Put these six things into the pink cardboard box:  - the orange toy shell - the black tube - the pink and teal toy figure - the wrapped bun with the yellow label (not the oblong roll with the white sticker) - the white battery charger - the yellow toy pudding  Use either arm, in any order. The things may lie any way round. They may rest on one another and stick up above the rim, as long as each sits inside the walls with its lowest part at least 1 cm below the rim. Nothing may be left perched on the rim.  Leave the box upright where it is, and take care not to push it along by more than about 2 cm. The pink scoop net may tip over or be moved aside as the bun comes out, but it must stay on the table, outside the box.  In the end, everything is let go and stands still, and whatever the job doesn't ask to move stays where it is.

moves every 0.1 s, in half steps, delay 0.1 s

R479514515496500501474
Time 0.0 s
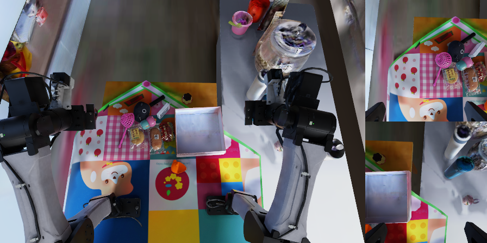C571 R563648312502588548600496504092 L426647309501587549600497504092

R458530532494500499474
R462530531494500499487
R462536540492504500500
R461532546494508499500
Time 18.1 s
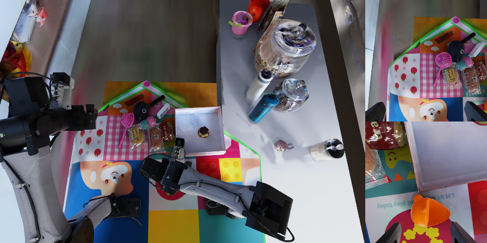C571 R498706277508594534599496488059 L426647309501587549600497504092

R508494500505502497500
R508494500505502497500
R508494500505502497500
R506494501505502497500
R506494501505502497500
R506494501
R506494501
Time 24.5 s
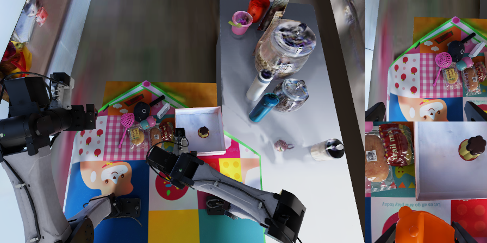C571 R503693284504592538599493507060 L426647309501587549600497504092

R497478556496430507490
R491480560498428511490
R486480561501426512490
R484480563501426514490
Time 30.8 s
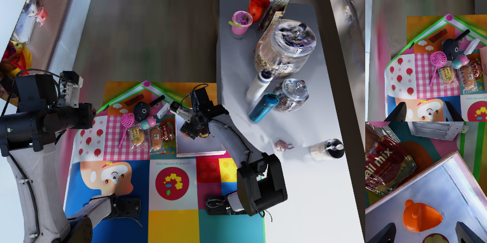C571 R509704320470593522549495587071 L431649310505588547600497497044

R530412481498526500500 L542542531484512504500
R537404483499536502500 L556552538482516504500
R551398488503540503500 L559554542482518504500
R563402489504544501500 L557552542483518506500
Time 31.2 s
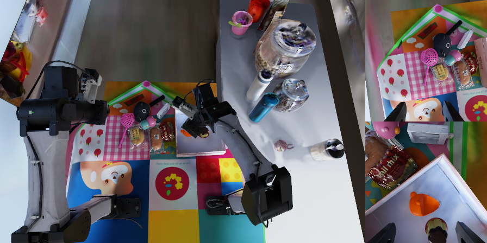C571 R512694318470592524556497583071 L440655314509592538599496486044

R571410486502544500500 L557552542483518506500
R576416484501544498500 L560550544483518508500
R581420485503544497500 L560542546487518507500
R584424482503544497500 L558536546490518509500
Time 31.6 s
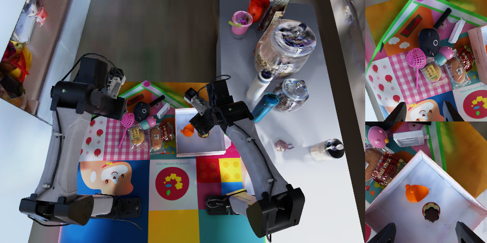C571 R520683318472591530571498571071 L451665319511596525596496474044

R584424480503544497500 L558538546490518509500
R584424480503544497500 L560540544488520511500
R584424480505544495500 L561544541486522511500
R583426478505542495500 L558546538486522511500
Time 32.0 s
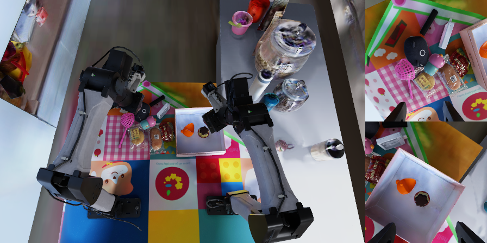C571 R531674317477590536583499555071 L462672327510598518593497463044

R583426476505542495500 L555550532484524512500
R582426475505542495500 L554552528485526514500
R582426475505544495500 L548562522483526516500
R582426473505542495500 L542570513481528517500
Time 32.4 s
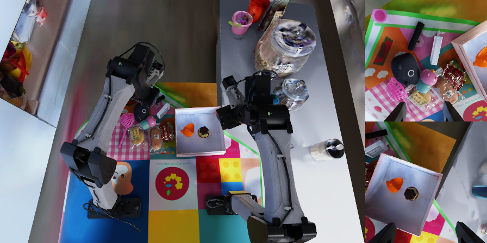C571 R543665317484589542592498539071 L473680334509599512588498453044

R578430472505540495500 L532570507481526517500
R557446472503532495500 L517552502485520516500
R547454473503528495500 L508544498487516513500
R543458473501526494500 L501540494488512511500
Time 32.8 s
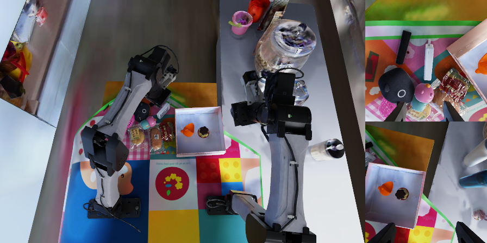C571 R552657316490588546597498523071 L480690337505600506583499444044

R545456475503526493500 L498542492490510511500
R542460478503524493500 L498544492490508511500
R536470479501520494500 L501546494490508511500
R532474480501518494500 L501546494490506509500
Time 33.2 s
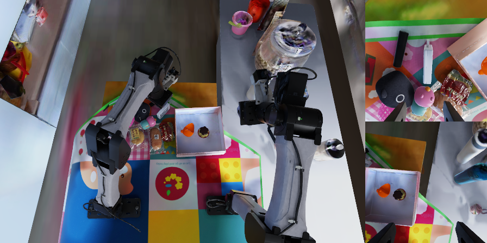C571 R557653315494588548599499515071 L480693337504600504582499442044

R529474483501518494500 L499546494490506509500
R527476485501516494500 L499544494490506509500
R529476485501516494500 L498542492490506509500
R529478485499516494500 L498542492490506509500
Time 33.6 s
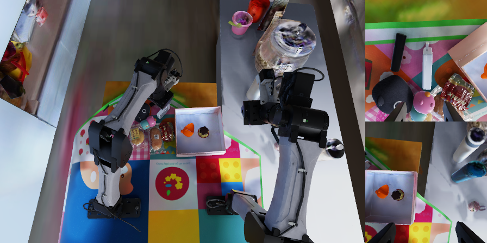C571 R559651314496587549599499511071 L481697338503600502581499442044

R523482486499514494500 L498536490492506508500
R518488488499512494500 L496530491492506508500
R516490488499512494500 L495528489492506508500
R516490488499510494500 L495526489492506508500
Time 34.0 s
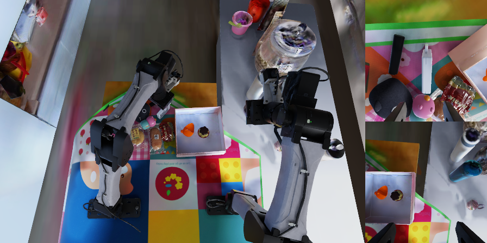C571 R560649314497587549600499509071 L481698338503600502581499441044

R516490488499510494500 L495526489492506508500
R516490488499510494500 L493524489492506508500
R516490488498510492500 L493524489492506508500
R516490488498510492500 L493522489493504506500
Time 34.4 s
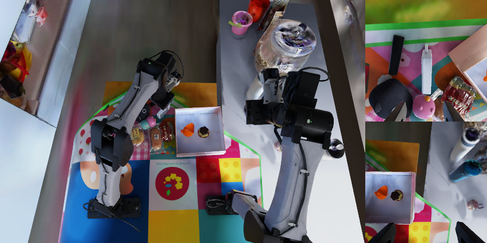C571 R560649314497587549600499509071 L481699338502600502581499441044

R516490490499510494500 L495518489493502506500
R514490491499510494500 L496514491495502505500
R514490491499510494500 L496512493495502505500
R516490490499510494500 L496512493495502505500
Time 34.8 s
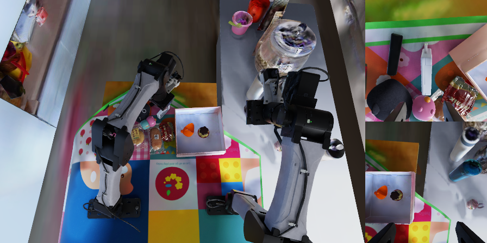C571 R561650314497587549600499508071 L481700338501600501580499440044

R514490491499510494500 L496512493495502505500
R514490491499510494500 L496510493495502505500
R516490488499510494500 L496510493495502503500
R514490489499510494500 L496510493495502503500
R514490491499508494500 L494508493
R516490490498510492500 L494508493
R516490490498510492500 L496508493
R516488490500508492500 L496508493
R514488491501508494500 L494508493
R514488489501508494500 L494508493
R514488489501508494500 L494508493
R514488491500508492500 L496508493
R516488490500510492500 L494508493
R514488491501510494500 L494520493
R514488489501508494500 L494534493
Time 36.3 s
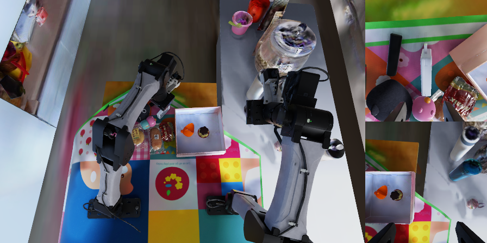C571 R561650314497588548600499508071 L481701338501600500580499440044

R514488491501508494500 L494544493
R514488491501508494500 L498546499
R514488491500508492500 L501540504
R514488491500508492500 L501534506
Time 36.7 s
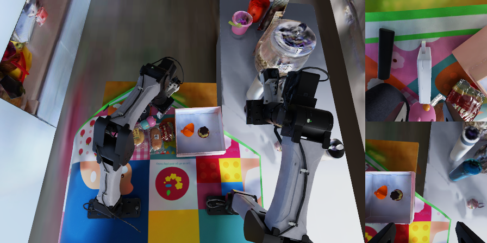C571 R561650314497588548600499508071 L480707336499600497580499440044

R516488490500508492500 L502530508
R514488491501508494500 L501520506
R514488489501508494500 L501518506
R514488491501508494500 L500522502
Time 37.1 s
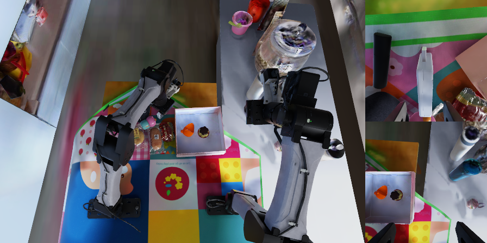C571 R561650314497588548600499508071 L481711337500600498580499440044

R514488491500508492500 L500526500
R514488491500508492500 L500528500
R514488491500508492500 L500524502
R514488489501508494500 L500518500
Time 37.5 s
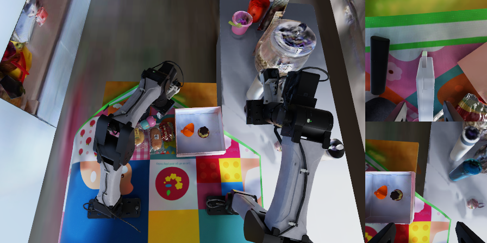C571 R561650314497588548600499508071 L481713337500600499580499440044

R514488491501508494500 L500512498
R512488491501508494500 L499510496
R510488491501508496500 L500508498
R510488491499508496500 L499508496
